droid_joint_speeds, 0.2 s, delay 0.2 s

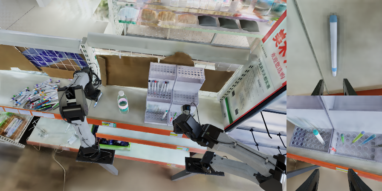R joints 58 54 42 -44 23 47, 185 -135 147, 61 23 -76, 14 -97 -19, 48. L joints 14 109 80 -62 0 26, 334 395 53, -2 0 -100, -21 -98 0, 33. Camera -157 44 926, 54 3 -84, 9 -100 2

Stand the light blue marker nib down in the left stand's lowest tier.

[0.00, 0.00, 0.00, 0.00, 0.00, 0.00, 0.47, -0.01, 0.11, -0.21, 0.33, 0.01, -0.02, 0.64]
